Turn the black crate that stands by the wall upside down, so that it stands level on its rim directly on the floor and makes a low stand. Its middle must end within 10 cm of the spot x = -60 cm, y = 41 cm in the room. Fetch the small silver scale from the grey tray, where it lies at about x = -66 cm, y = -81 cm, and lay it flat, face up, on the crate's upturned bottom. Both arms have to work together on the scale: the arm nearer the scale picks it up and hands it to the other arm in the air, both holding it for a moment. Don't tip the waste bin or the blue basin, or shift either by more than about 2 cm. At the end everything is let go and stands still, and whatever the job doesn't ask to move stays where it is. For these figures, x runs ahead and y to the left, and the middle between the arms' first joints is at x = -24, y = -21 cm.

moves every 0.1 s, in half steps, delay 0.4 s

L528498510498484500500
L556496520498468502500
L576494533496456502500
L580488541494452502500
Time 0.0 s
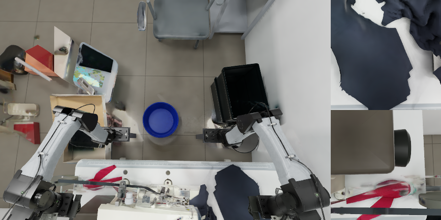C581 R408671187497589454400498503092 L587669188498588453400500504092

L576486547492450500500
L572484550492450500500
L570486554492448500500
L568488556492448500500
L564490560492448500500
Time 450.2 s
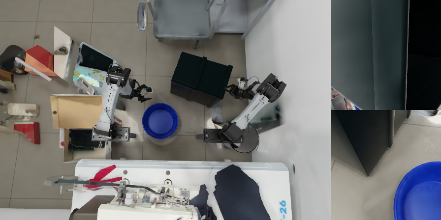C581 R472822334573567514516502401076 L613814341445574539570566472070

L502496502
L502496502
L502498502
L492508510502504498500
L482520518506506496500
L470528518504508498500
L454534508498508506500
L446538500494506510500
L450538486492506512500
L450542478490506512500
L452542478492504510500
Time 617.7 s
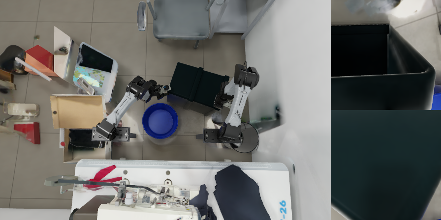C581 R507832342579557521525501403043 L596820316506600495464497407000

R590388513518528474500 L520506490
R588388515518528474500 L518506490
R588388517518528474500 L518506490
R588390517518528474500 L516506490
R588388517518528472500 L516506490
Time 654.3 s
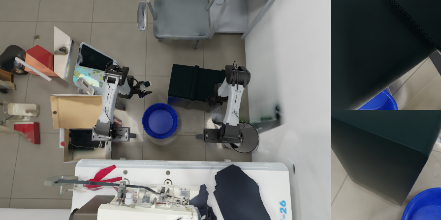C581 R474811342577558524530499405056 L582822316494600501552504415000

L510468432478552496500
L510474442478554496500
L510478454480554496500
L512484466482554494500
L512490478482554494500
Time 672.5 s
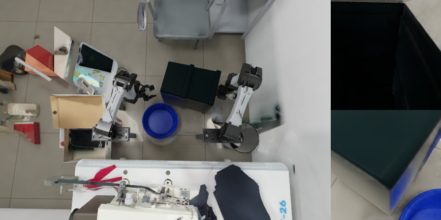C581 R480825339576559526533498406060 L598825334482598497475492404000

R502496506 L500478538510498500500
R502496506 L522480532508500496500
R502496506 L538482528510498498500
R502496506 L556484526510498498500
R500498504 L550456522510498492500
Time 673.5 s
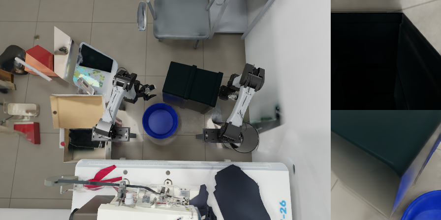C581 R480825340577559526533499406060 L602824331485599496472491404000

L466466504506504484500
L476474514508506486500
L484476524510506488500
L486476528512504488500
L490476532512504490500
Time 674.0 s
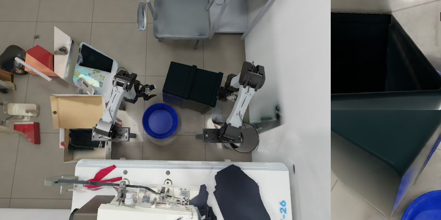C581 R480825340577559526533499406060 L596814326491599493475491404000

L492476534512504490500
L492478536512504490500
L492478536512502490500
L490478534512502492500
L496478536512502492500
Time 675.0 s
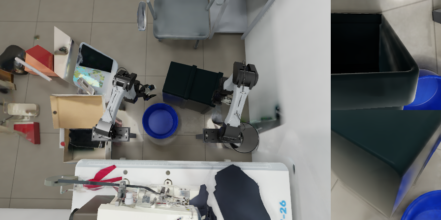C581 R480825340577559526533499406060 L588814320496600491473490404000

L504480538512500494500
L502488524508500496500
L500496506
hold
hold
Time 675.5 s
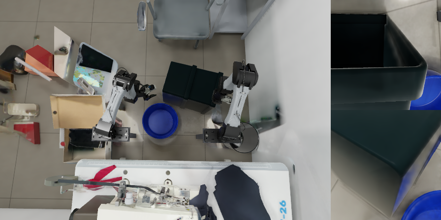C581 R480825340577559526533499406060 L588813322497600493472493404000

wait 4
L500500502500456500500
L500500500500410500500
L500500502500372500500
L500500500500352500500
L500500502500342500500
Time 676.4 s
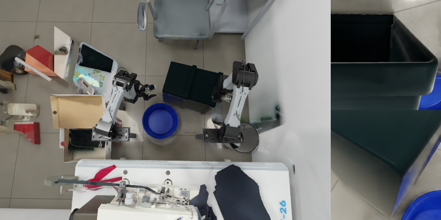C581 R480825340577559526533499406060 L589811325499600497472497404000

L500500502500338500500
L500500502500336500500
L500500502500334500500
R528512506 L500510498498378496500
R554524510 L498520494496422492500
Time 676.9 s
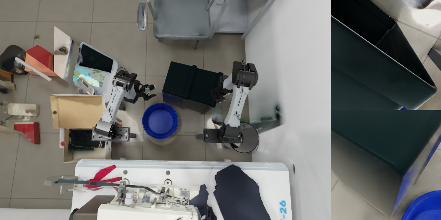C581 R480825340577559526533499406060 L588811324500600497545497411000

R566534508 L498528488494460490500
R558550486492496504500 L498534480492478490500
R536562474486492506500 L500540478492488494500
R520562478486492506500 L500542480492492498500
R514554482488492506500 L500538486494494500500
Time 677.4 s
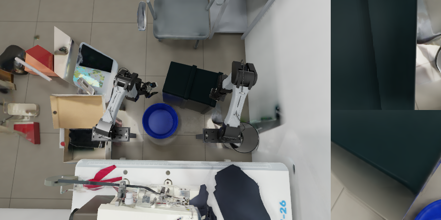C581 R486823346578555528532503405060 L588811325503600499594496465000

R512546484492494506500 L500536488496496500500
R512544482494494506500 L500536486496496500500
R514542486496496508500 L498536484494496502500
R514538490498496508500 L498534482494496502500
R514532496500494506500 L498532482494496502500
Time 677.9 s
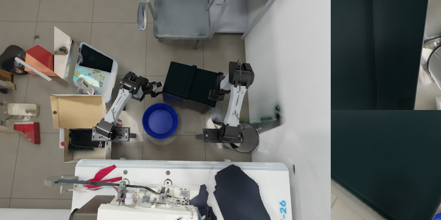C581 R494828347579555527532501405060 L589815324507600497595492471000

R508528498500494506500 L500528482494496502500
R508524500500494506500 L500528482494496500500
R508520502502494504500 L500530482
R508518502504494504495 L500528482
R506516502504494504495 L500526482494498502500
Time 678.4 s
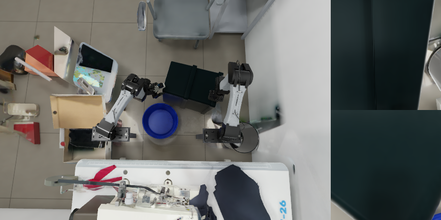C581 R497831346579556525531498405061 L589817324508600498595492471000

R504514504504494504495 L498524484
R502514506504494504495 L498524484
R502514506504494506495 L498524482496498502500
R502514508504492506495 L498524480494498502500
R502514506504494506508 L498518482494498502500
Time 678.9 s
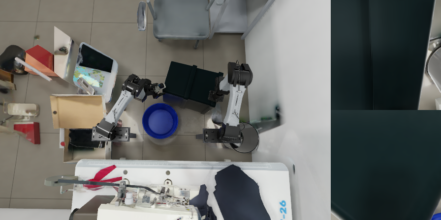C581 R498832345579556524531497405056 L589818324509600498595491471000

R502514506504494506500 L498516484496498502500
R502514506504494506500 L498516484496498502500
R502514506504494506500 L498516482494498502500
R502514506504494506500 L498516484494498502500
R502512506504494506500 L498516484
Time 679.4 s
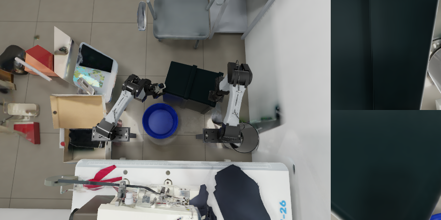C581 R498832345579556524531497405055 L589819324509600498595491471000

R502512506504494506500 L498516484
R502514506504494506500 L498516484
R502514506504494506500 L498516484
R502512506504494506500 L498516484
R502514506504494506500 L498516484
R502514506504494506500 L498516484
R502514506504494506500 L498516484
R502514506504494506500 L498516484
R514492506506502498500 L504518488
R526472506506510490500 L510518492496498502500
R540458508510514486500 L510518492
R552442512514518482500 L506518492
R564426512518524476500 L506518492
R576410515522530472500 L506518492
R578410513520528472500 L510518492
R580408511520528474500 L516516490
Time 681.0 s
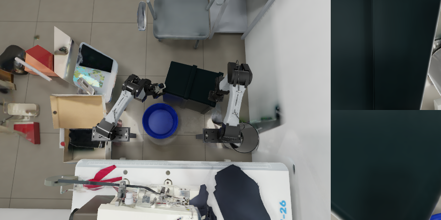C581 R498832345579556524531497405055 L589819324509600497596491473000

R584406507520526474500 L518516490
R584406505518526476500 L518516490
R584406503518526478500 L518514488
R582406503516524480500 L518514490
R582406503516524480500 L518512488
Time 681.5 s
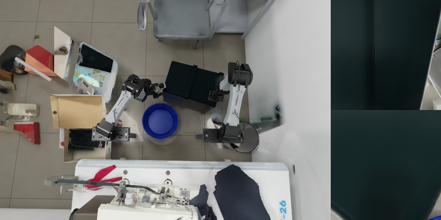C581 R499831345580555524530498405054 L590819324509600497596491473000

R582406505516524480500 L518512488
R584404505518524480500 L520512486
R584404505518524480500 L522512486
R586402507518522480500 L522512484
R586402507518522480500 L522512484
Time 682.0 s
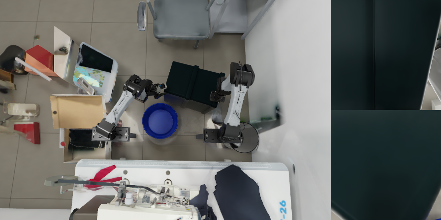C581 R501830344580555524530499405053 L592820323508600497596491473000

R584402509518522482500 L522512482
R584402509518522482500 L522512482
R584402511518522480500 L522512480
R586402511518522480500 L522512480496502500500
R586400511518522480500 L522512478
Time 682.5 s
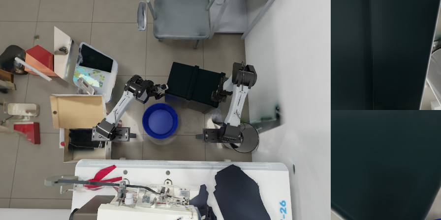C581 R502829342579556525531499405053 L595820323508600498596492473000

R586400511518520480500 L522512478
R586402509518520480500 L522512478
R584404507518522482500 L522512478
R584406505518522482500 L522512478
R584406505518522482500 L522512476
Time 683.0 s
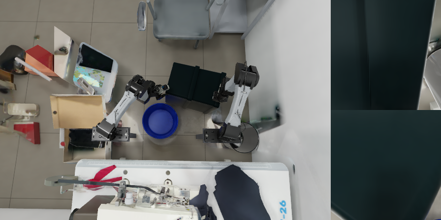C581 R504828342578557526531500405053 L597820323507600498596493473000

R584408505518522482500 L522512476
R584408503516522482500 L522512476494502500500
R584408503516522482500 L522512476494502500500
R584408503516522482500 L524512476494502500500
R578420497514520484500 L524514474494502498500
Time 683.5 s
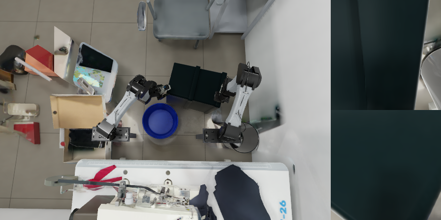C581 R506826341576558527533501405053 L599820323507600498596493473000

R548450490508512492508 L528514474494502498500
R520478488 L532514472492502496500
R514484488 L534514472492502494500
R516484488500502502508 L538514470492504492500
R516482488 L542514468490504490500
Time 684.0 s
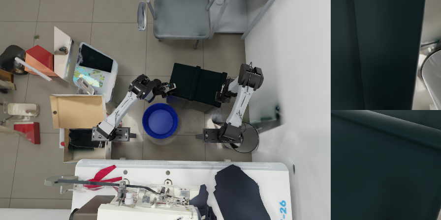C581 R517815342582551526526507404053 L601820322504600499596496474000

R516480492502498502500 L544516468490504488500
R514482492502498502508 L538516470490504490500
R512484492500496504500 L534516470492502492500
R512484492 L538516470492504492500
R512482494500496504508 L540518468490504490500
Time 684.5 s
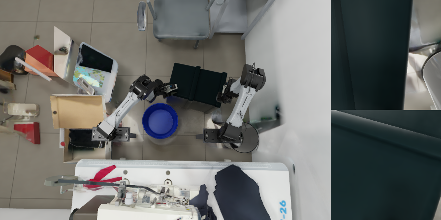C581 R519814341582551525524508403050 L603820322502600500597498474000

R512482494 L540518468490504490500
R512484494 L540518468490504490500
R512486494500496504508 L542518466490504488500
R512488492 L544520466490504488500
R512486492 L544520466490504488500
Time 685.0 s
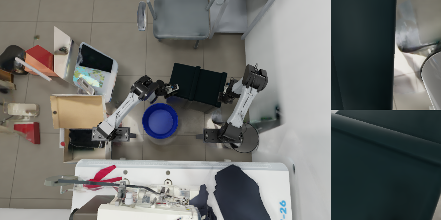C581 R521813340581552526525509404047 L604820322501600500597499475000

R510486492500498506508 L528512476494502494500
R510486492500496506500 L522508490
R512484492 L520508492
R512484492500498504508 L518508490
R512486492 L516510490
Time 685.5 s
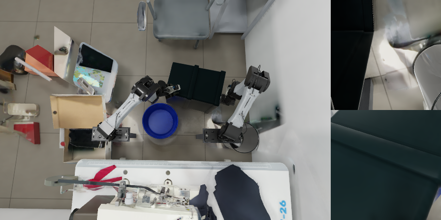C581 R523812340580553527526510404045 L609822318505600497596494473000

R512486494500496504500 L516510490
R512484492502496504508 L516510490
R512484492 L516508490
R508486494 L510508490
R504488496500498502508 L506508492
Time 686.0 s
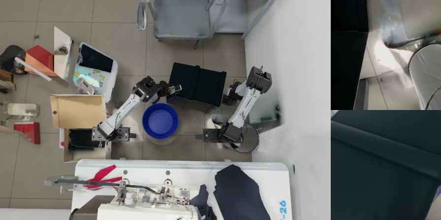C581 R524811339579555528527511404042 L612822317507600496596493473000

R502490496 L504508492
R502490496 L502508492
R502490494498498502508 L502508492
R502490494 L504508492
R504490496 L502506494
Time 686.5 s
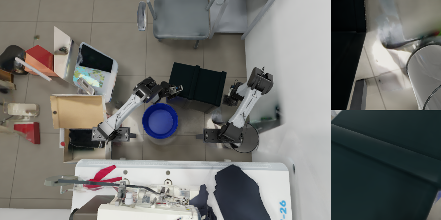C581 R526810339578555530527512405040 L614822317507600496596492473000

R504494498500500500508
hold
hold
R498502498500500502508
hold
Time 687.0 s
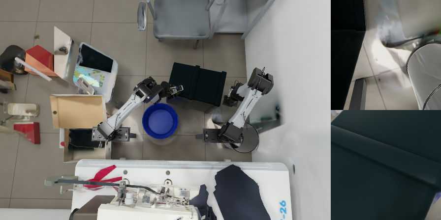C581 R527809338578556530528512405037 L615823316506600496596493473000

hold
R502498502500500500508
hold
hold
R502498502500500498508
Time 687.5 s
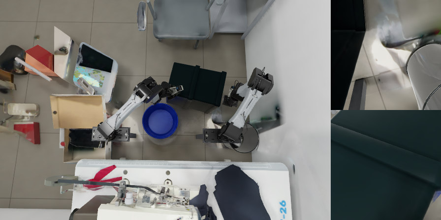C581 R526809338577557530528512405035 L615823316507600496596493473000

hold
hold
R502500500500500500508
hold
hold
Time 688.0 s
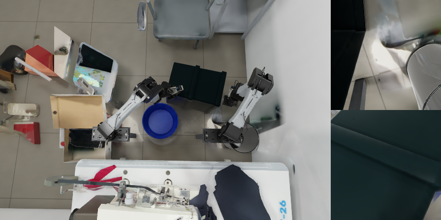C581 R526809338577557530528512405032 L615823316507600496596493473000

R502498500500500500508
R500498502
hold
R502498502500500500508
hold
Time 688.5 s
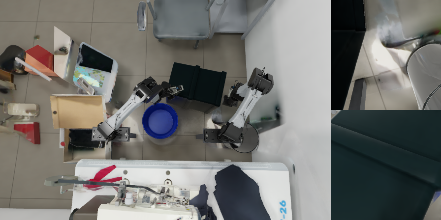C581 R526809338577557530528512405030 L615823316507600496596493473000

hold
R502498502502500498508
hold
hold
R500500500500500500508
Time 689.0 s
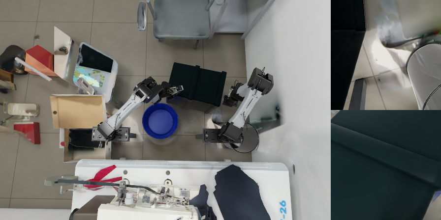C581 R526809338577557530528511405027 L615823316507600496596493473000

hold
hold
R500500500500500500508
hold
hold
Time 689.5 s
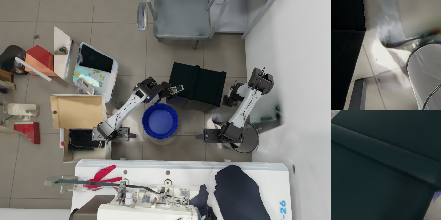C581 R526809338577557530528512405024 L615823316507600496596493473000

R500500500500500500508
hold
hold
R500500500500500500508
hold
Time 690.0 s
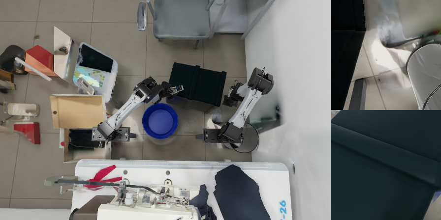C581 R526809338577557530528512405022 L615823316507600496596493473000

hold
R500500500500500500508
hold
hold
R500500500500500500508
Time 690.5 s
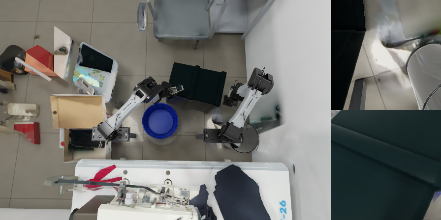C581 R526809338577557530528512405019 L615823316507600496596493473000

hold
hold
R500500500500500500508
hold
hold
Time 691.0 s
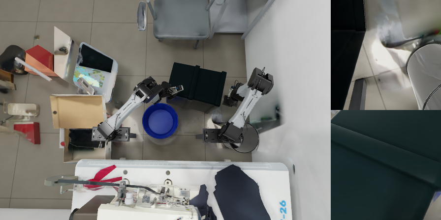C581 R526809338577557530528512405017 L615823316507600496596493473000

R500500500500500500508
hold
hold
R500500500500500500508
hold
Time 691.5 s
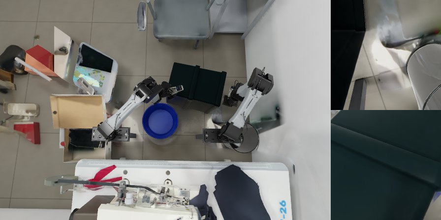C581 R526809338577557530528512405015 L615823316507600496596493473000

hold
R500500500500500500508
hold
hold
R500500500500500500508
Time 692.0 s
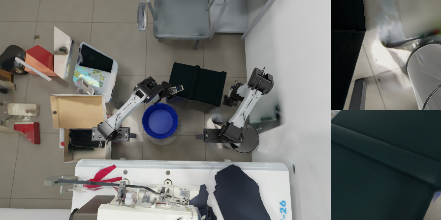C581 R526809338577557530528512405012 L615823316507600496596493473000

hold
hold
R500500500500500500508
hold
hold
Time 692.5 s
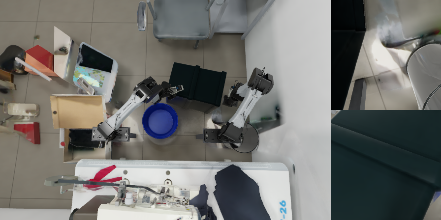C581 R526809338577557530528512405009 L615823316507600496596493473000

R500500500500500500508
hold
hold
R500500500500500500508
hold
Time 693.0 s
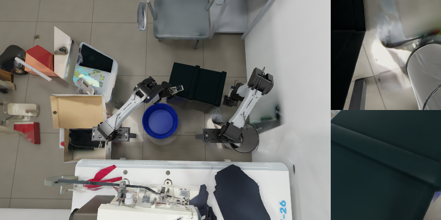C581 R526809338577557530528512405007 L615823316507600496596493473000

hold
R500500500500500500508
hold
hold
R500500500500500500508
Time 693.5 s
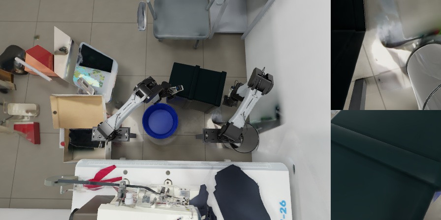C581 R526809338577557530528512405004 L615823316507600496596493473000

hold
hold
R482500502500500500514 L498502530502498510500
R464500502498500498507 L496504560504494520500
R458504500 L496504572508494520500
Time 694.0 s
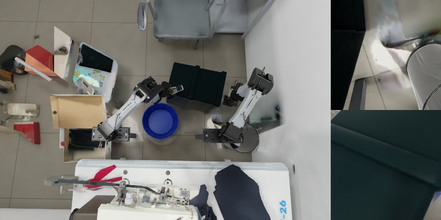C581 R526809338577557530528512405001 L615823316507600496596493473000

R444508498494500502500 L491504582512492522500
R440506500494500502506 L483506578510492528500
R446504496496502502506 L482508568508492526500
R444502498496502500510 L470504550508494518500
R438500496498502500507 L456500530506494510500
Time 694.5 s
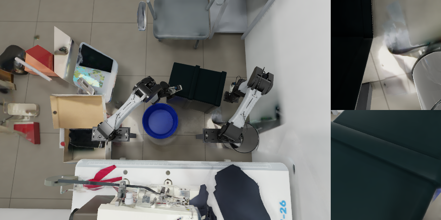C581 R524809338577556530529511405006 L616824325499600497596500473000

R428502498496502500510 L430498518504492514500
R426504495496502500507 L412496513502494520500
R428502496496504500509 L406492509502496520500
R430500494496506500506 L408488509502500518500
R430500492496506500510 L406484511502498516500
